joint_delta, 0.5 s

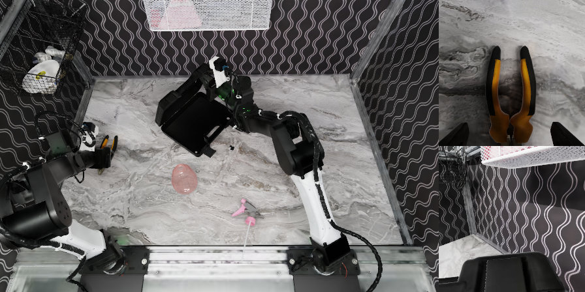R joints 27 140 99 48 -19 3, 580 52 192, 69 72 10, 72 -69 -3, 21. L joints 26 90 40 -4 19 23, 347 413 45, 63 -4 -77, -6 -100 0, 75. Camera -102 -22 852, 51 2 -86, 0 -100 -2

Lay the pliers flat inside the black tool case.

R493454378588487491499 L481566503565485482501
